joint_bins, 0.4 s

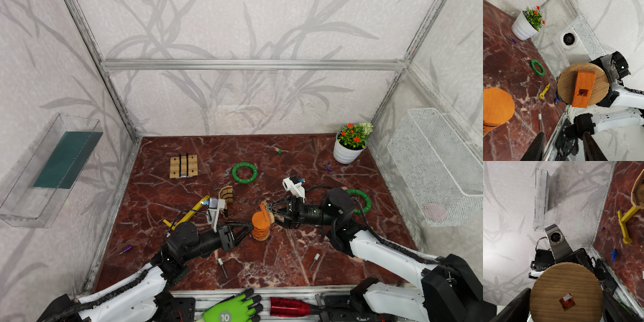R joints 29 70 28 40 -55 80, 209 -23 241, 8 100 -1, 16 -2 -99, 66. L joints -42 50 13 34 25 -54, 179 42 211, 37 -93 -5, -51 -25 82, 37. Camera -124 66 885, 63 -1 -78, -1 -100 1

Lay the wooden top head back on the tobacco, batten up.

127 129 128 129 126 129 161 130 128 128 127 131 128 99
